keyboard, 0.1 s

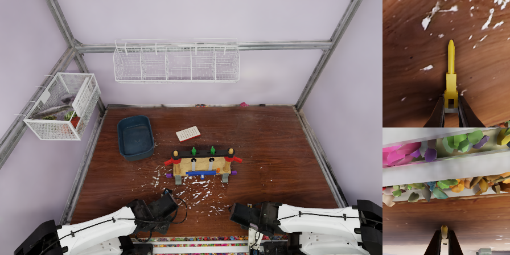R 233 870 238, 6 94 34, -99 1 14, 8. L -120 872 233, 10 97 24, 92 0 -38, 18. Camera 886, 0 78 63, 100 0 0

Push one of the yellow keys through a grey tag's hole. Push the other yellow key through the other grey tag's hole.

R> x8 L> x17
